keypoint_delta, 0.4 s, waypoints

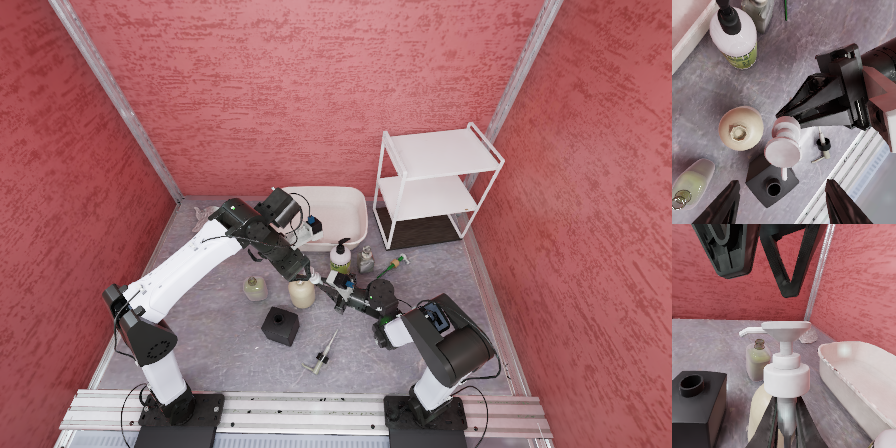R -46 728 393, -90 1 43, 42 -20 88, 12. L -94 644 387, 39 92 7, 60 -19 -78, 61. Camera 898, 0 77 64, 100 0 0

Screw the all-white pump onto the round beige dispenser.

R498498498502493501496494491 L502501501503496499510498493
